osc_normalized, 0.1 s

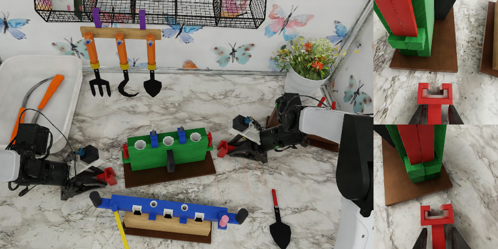R 416 -188 24, 10 77 -63, 99 -13 0, 30. L 324 169 21, 18 -79 -59, -98 -22 0, 30. Camera 1 -4 698, 59 -7 -80, -3 -100 6

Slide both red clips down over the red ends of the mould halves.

[0.003, 0.016, -0.011, 0.000, 0.000, 0.000, 0.38, 0.000, 0.000, 0.000, 0.000, 0.000, 0.000, 0.38]
